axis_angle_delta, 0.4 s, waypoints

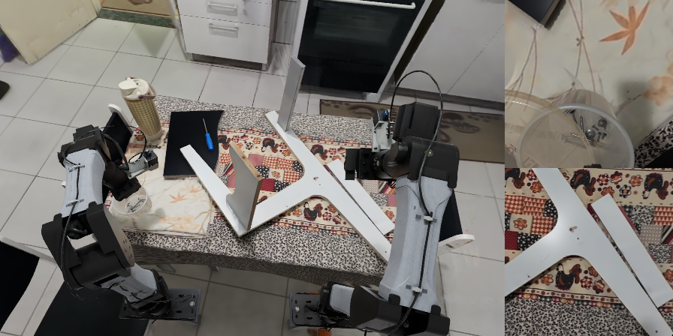R 282 -271 309, 48 1 -88, 2 -100 0, 92. L 285 334 125, 17 -15 -97, -75 -66 -3, 2. Camera -86 -3 891, 52 0 -86, 4 -100 2

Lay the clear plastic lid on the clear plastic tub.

right rotation: -0.16 -0.93 0.34 0.1
left position: -4.0 -0.8 -2.3; rotation: -0.22 0.42 0.88 8.1; gripper: 0.0
